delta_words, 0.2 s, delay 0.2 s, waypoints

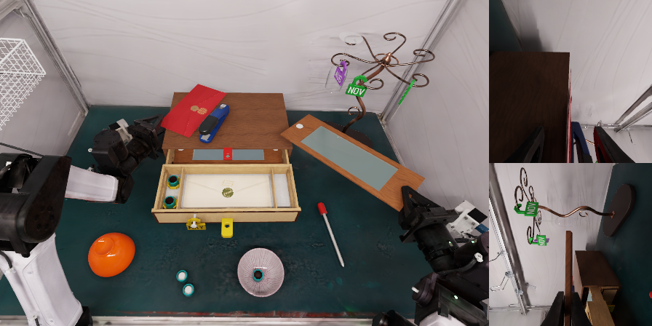R 361 470 287, -9 8 99, 6 100 -7, 6. L -222 535 543, 40 3 92, 2 -100 3, 48. Camera 688, 3 79 61, 100 -3 0

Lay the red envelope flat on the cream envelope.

R away 1 ccw 1 close 6 L away 6 tipaway 0
